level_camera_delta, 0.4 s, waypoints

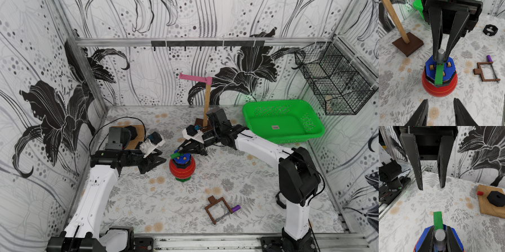R -30 694 445, -92 32 -23, -25 -4 97, 16. L -110 682 404, 73 58 37, 45 0 -89, 31. Camera 919, 0 78 63, 100 0 0

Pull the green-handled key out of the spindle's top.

R503502497496499499484 L500500500500500500499
